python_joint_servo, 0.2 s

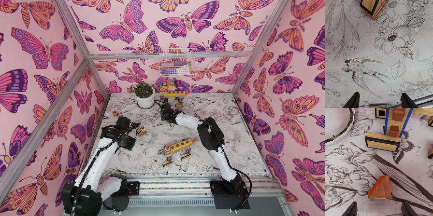R joints 40 134 104 -18 20 21, 496 38 53, 69 14 -71, 20 -98 0, 53. L joints -12 63 56 -67 -1 13, 213 263 146, 26 -5 -96, -40 -91 -6, 48. Camera -121 59 908, 62 1 -79, -1 -100 -2
right.servo_j([0.705, 2.344, 1.807, -0.307, 0.354, 0.365])
right.gripper.move(0.053)
left.servo_j([-0.210, 1.106, 0.975, -1.169, -0.015, 0.221])
left.gripper.move(0.048)

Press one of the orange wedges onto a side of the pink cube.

right.servo_j([0.695, 2.412, 1.817, -0.230, 0.340, 0.353])
right.gripper.move(0.054)
left.gripper.move(0.049)
